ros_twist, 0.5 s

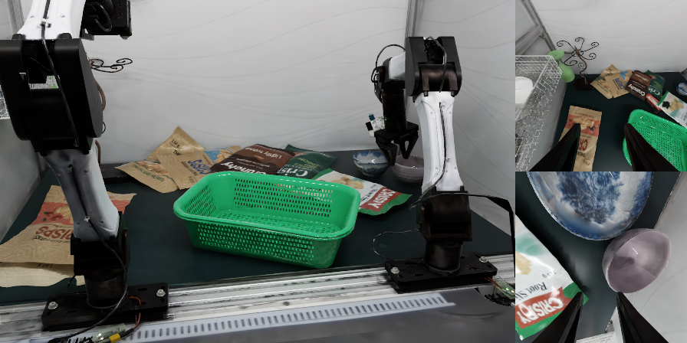R 428 -422 93, 6 -24 -97, 25 -94 24, 43. L 277 293 441, 85 -4 -52, -5 -100 0, 56. Camera -674 168 507, 92 -16 -36, -17 -98 0

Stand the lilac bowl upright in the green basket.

right_twist: {linear: {x: 0.044, y: -0.019, z: -0.013}, angular: {x: 0.00, y: -0.01, z: 0.00}}
right_gripper: {position: 0.042}
left_twist: {linear: {x: 0.000, y: 0.000, z: 0.000}, angular: {x: 0.00, y: 0.00, z: 0.00}}
left_gripper: {position: 0.056}
